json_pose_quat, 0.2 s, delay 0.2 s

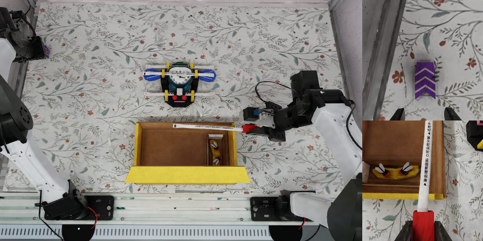R 221 -193 111, 0 64 -77, 100 0 0, 26. L 503 493 57, 47 10 -88, 20 -98 -1, 39. Camera -6 11 867, 31 -1 -95, 1 -100 1
{"right": {"position": [0.221, -0.193, 0.111], "rotation": [0.239, -0.666, -0.665, -0.239], "gripper": 0.026}, "left": {"position": [0.503, 0.493, 0.057], "rotation": [0.028, -0.964, -0.099, -0.244], "gripper": 0.039}}

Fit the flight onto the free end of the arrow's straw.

{"right": {"gripper": 0.018}, "left": {"position": [0.513, 0.493, 0.049], "rotation": [0.031, -0.961, -0.098, -0.257]}}
